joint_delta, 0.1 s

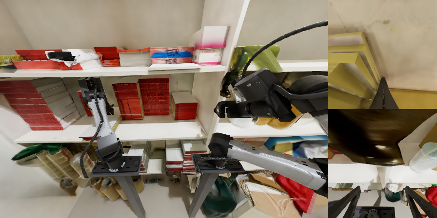R joints 53 9 52 -91 42 35, 109 -274 224, 84 0 -55, 0 -100 1, 93. L joints 32 146 127 -85 12 -54, 386 429 14, -9 -30 -95, 100 -5 -8, 0. Camera -242 12 443, 86 -1 -50, -2 -100 -2

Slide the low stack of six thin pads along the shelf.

L533492460436471535500
